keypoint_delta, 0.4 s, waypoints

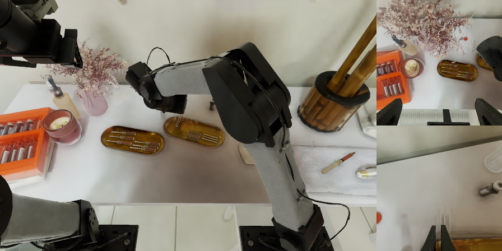R -29 510 507, 30 72 63, 94 -10 -33, 8. L -264 253 362, 0 88 47, 100 1 0, 92. Camera 573, 1 78 62, 100 -1 0

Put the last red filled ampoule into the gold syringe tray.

R506519500521491500511491501 L500500500505500500496500500
